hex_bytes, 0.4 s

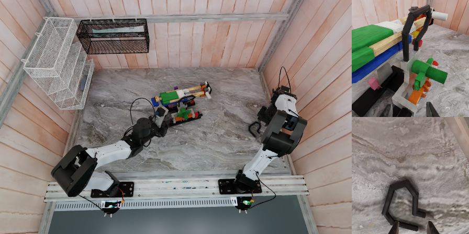R 459 906 470, 2 100 3, 79 0 -61, 30. L -44 806 449, 64 27 72, 75 0 -67, 35. Camera 966, -1 87 49, 100 1 0

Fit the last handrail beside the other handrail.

8257FE8BB80B81F801ABB800800800800800800A17
